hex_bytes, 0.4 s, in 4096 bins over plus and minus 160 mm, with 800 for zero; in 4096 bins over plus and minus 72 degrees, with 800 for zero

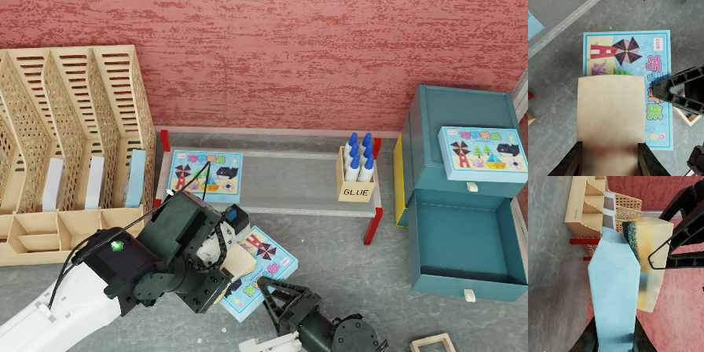R 20 766 322, -71 6 70, -4 -100 4, 26. L -62 726 324, 34 88 33, 72 -1 -70, 47. Camera 925, 2 82 58, 100 -2 0

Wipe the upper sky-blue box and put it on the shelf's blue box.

7E278F7F381D7F380BFFF7E982167380E83F829EFB
